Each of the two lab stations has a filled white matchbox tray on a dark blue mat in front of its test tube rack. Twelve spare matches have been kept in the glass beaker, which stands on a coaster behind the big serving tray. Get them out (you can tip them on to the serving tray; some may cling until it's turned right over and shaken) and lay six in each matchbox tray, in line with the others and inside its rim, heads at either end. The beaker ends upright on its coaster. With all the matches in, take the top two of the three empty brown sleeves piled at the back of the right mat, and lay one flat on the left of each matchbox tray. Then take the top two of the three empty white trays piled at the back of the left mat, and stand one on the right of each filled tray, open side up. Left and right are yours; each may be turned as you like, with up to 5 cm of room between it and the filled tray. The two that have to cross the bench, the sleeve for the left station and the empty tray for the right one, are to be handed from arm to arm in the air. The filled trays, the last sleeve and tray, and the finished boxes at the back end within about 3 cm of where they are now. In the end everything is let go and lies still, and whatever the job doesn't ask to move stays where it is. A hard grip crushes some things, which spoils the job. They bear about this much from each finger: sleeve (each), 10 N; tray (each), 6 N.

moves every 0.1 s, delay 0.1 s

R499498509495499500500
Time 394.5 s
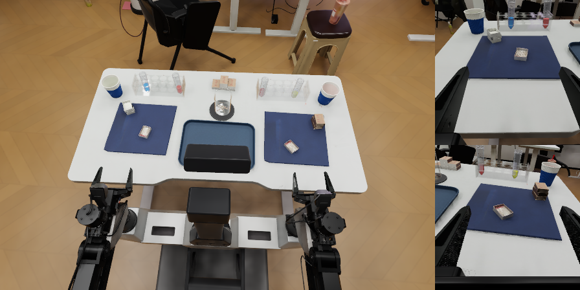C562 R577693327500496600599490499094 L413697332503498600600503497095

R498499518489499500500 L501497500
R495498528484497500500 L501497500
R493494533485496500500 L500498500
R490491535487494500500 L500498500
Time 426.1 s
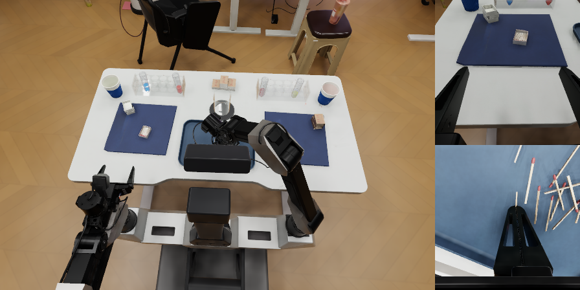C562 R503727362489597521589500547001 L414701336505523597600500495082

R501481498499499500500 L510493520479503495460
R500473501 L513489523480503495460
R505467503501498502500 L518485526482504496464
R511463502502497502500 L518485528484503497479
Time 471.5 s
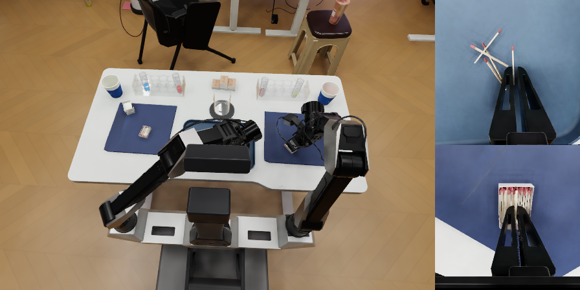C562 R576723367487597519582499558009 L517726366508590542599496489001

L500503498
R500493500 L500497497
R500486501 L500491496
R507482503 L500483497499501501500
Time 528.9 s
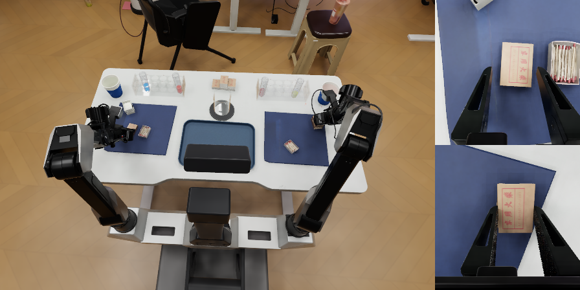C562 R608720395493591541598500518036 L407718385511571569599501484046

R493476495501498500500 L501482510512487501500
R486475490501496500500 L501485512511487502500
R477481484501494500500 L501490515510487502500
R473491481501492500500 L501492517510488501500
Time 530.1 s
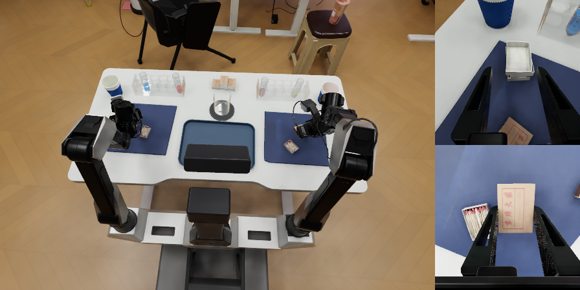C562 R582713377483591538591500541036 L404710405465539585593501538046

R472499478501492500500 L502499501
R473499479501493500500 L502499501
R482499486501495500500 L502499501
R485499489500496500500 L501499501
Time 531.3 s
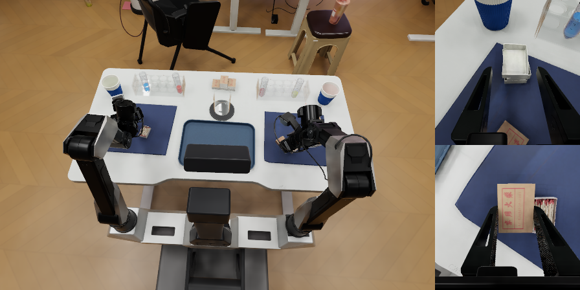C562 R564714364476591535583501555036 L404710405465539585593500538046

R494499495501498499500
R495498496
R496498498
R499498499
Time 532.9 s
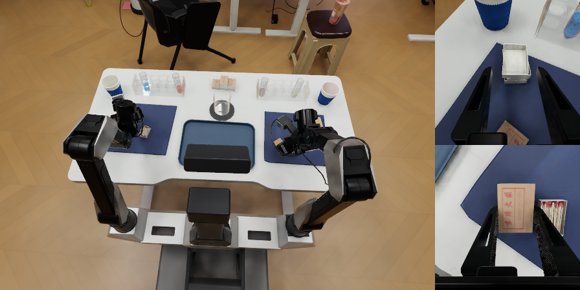C562 R562717364476590537583499556036 L404710405465539585593500538046

R500522498 L499508505500501500500
R500515498 L498516510500502500500
R500507499499500500511 L497521512
R500504500499500500511 L495520512499501501500
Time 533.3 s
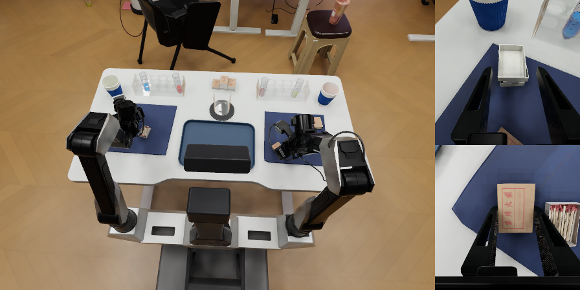C562 R562723363476590536583499556039 L404714408467539586593500536046

R500502500499500500507 L495514512
R500501500 L494512511
R500494500 L496506506
R500488500 L497502502
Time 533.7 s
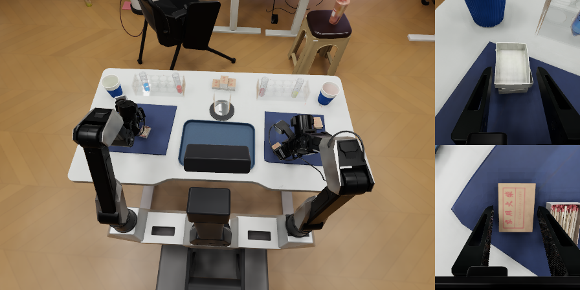C562 R562723363476591535583500556046 L403719412467539586593500536046

R499481502501496502500 L498499500500500500484
R497477502502492503500 L499499500500500500484
R491473503503488504500 L499498500500500500490
R486470504503485505500
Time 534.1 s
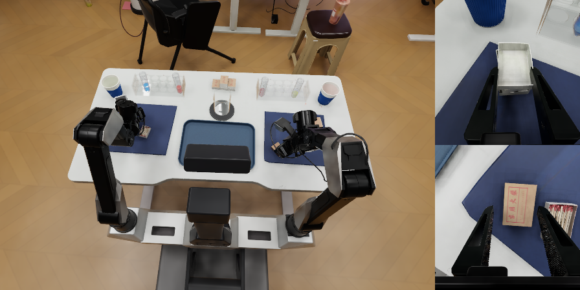C562 R560716363470590533576502565046 L403719412467539586593500536032

R478474505503485505500 L500490499
R472479505503486505500 L500480498
R467486504502485504500 L507471497501503500500
R466490504502485504500 L514469495502506500500
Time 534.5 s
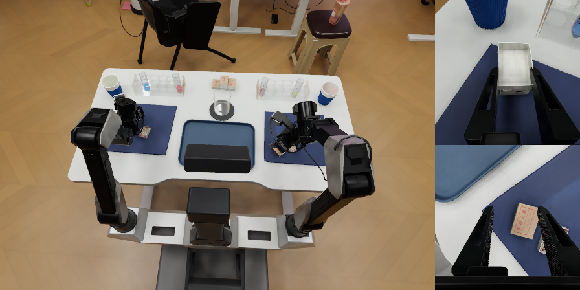C562 R551707365458586530562502579046 L403714411468539586594501535032

R465492504502485504500 L523478491501513500500
R466491504501486504500 L530487489501518500500
R466491504501486504500 L533496486500519500500
R466491504502486504500 L535500485499520500500
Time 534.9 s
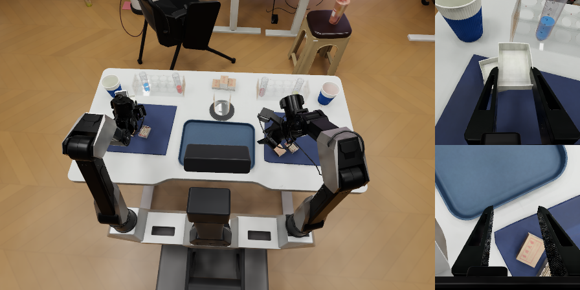C562 R536703367447582523543503590046 L415707407491538592599500510032

R465492503502485504500 L536499485500520500500
R465492504502485504500 L534498485501519500500
R465492504501486504500 L535499485500520500500
R465492504501486504500 L535499485500520500500
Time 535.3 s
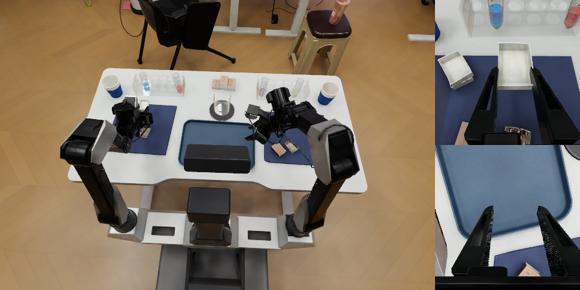C562 R525699369440578515527502596046 L427707402514538591599500485032

R466491504502486504500 L535498486500520500500
R466491504502486504500 L535499485500520500500
R470493503501488503500 L535498485500519500500
R474495503501490503500 L535499485499519500500
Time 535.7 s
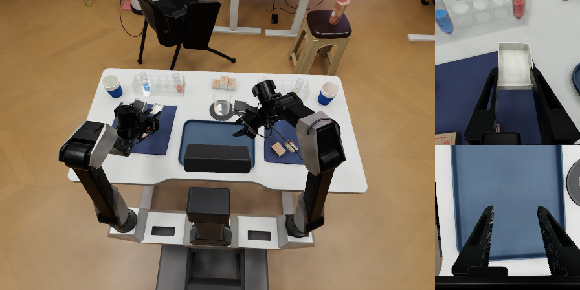C562 R512696370434575506509500600046 L441706397538537584591500459032

R486498502500494501500 L535499485500520500500
R495499501 L535499485500520500500
L535498486500520500500
L535498487500520500500
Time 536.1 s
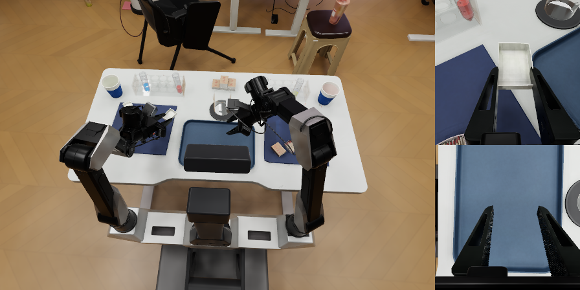C562 R509695371433574503504499600046 L456706389563538568574499432032

L535498487500520500500
L535500486500520500500
L536500486499519500500
L536500486499519500500
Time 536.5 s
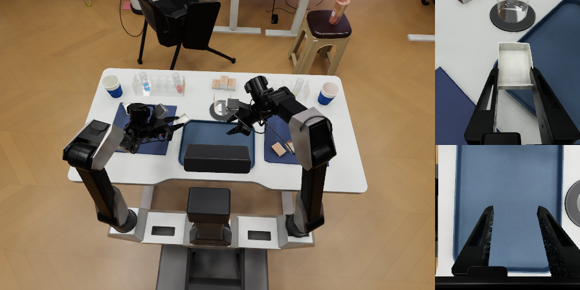C562 R509695371433574503504500600046 L467705384577538551555499417032

L536499486500520500500
L535500486500520501500
L535501486499520501500
L534500487499519500500
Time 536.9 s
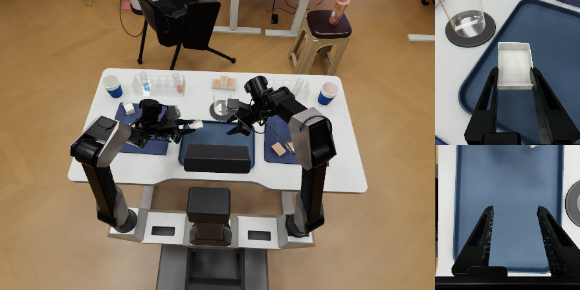C562 R509695371433574503504500600046 L482705377589538525527499404032

L522500492500512500500
L519500493500510500500
L519500492500511500500
L519500492499511500500
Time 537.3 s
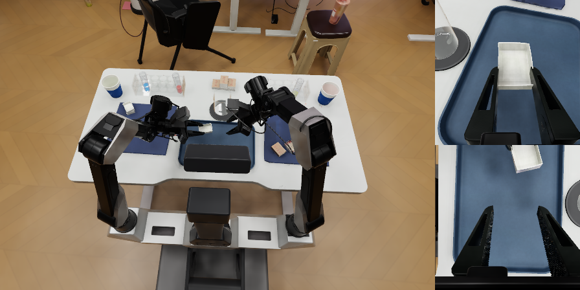C562 R509695371433574503504500600046 L489704374592538513514500401032

L515501494499509500500
L510501496500505500500
L508501497500504500500
L508501496499504500500
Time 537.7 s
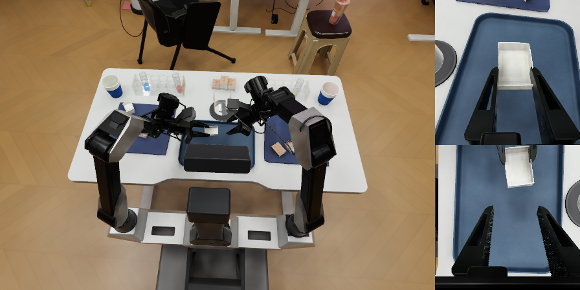C562 R509695371433574503504500600046 L493704373593538505505499400032

L509501496499505501500
L509501495500505501500
L509500496500505500500
L509500496500505500500
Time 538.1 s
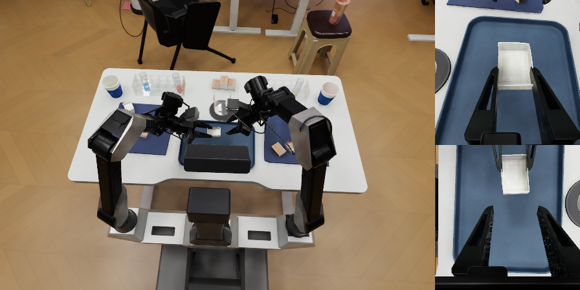C562 R509695371433574503504500600046 L496704371593538499499499400032

L506502497
L503501498
L501501498
hold
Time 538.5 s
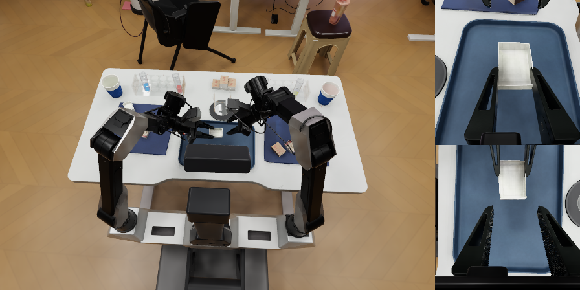C562 R509695371433574503504500600046 L497704371592538497496499400032

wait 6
R493507499500499501500
R488513499500498500500
R490513498
R492512499
R493509500500500500500
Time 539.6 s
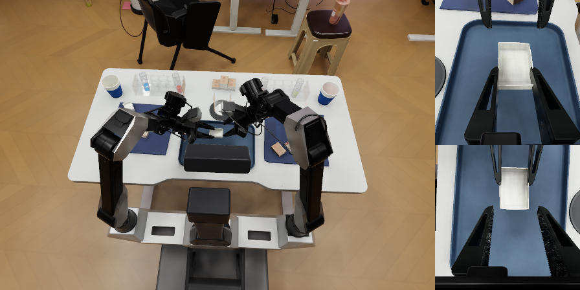C562 R505699371433574501501499600046 L497704371592538496496499400032

R493509499
R494509500500499500500
R495508500
R495507500
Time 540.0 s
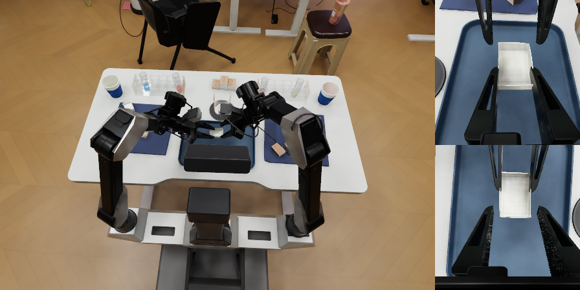C562 R503702371432574501500499600046 L497704371592538496496499400032

R495507500
R495506500
R498504500
R499502500
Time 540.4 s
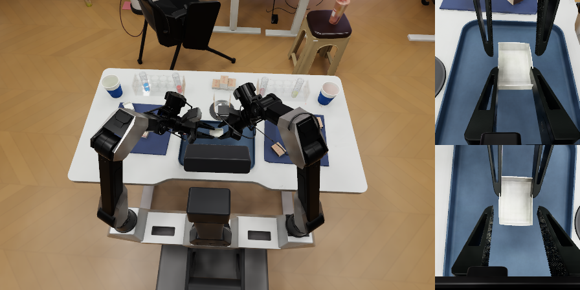C562 R501703370432574500500499600046 L497704371592538496496499400032

R500501501500501500484
R500501501500501500484
R500501501500501500490
hold
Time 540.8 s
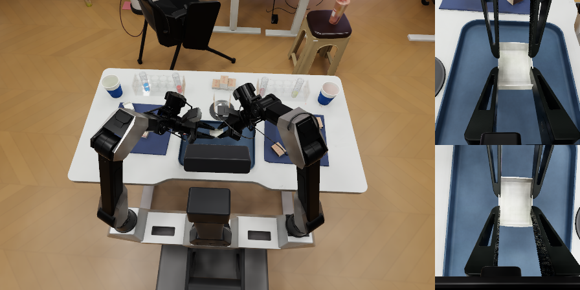C562 R501704370432574501500499600031 L497704370592538496496499400032

hold
hold
hold
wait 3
L500500500500500500516
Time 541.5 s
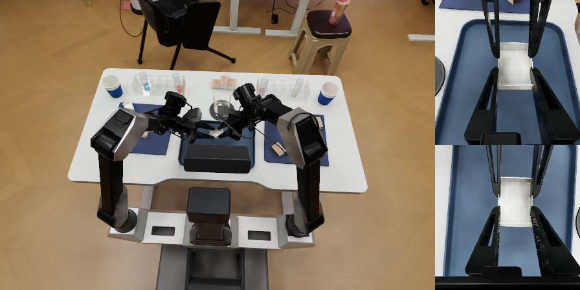C562 R501704371432574501501499600031 L497705371592538496496499400034

L500500500500500500516
L500500500500500500510
hold
hold
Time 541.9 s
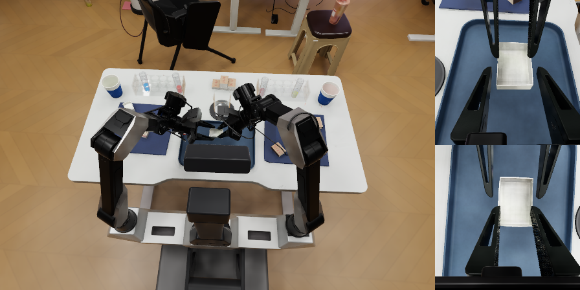C562 R501704371432574501501499600031 L497705371592538496496499400046

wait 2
L491499501
L481498501
R511500500 L470498504499498500500
R520500500 L465496506
R531500501500502500500 L464499508496491502500
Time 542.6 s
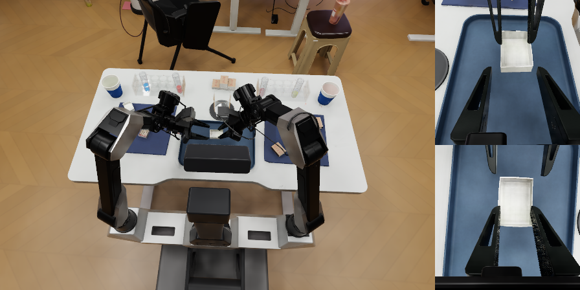C562 R503705370433574500500500600031 L488704371592538496496500400046

R537499502500504500500 L466500511494484505500
R540501501500508500500 L467500512494481506500
R540502501500511500500 L468500513494482505500
R539502500500513500500 L468501514494482505500
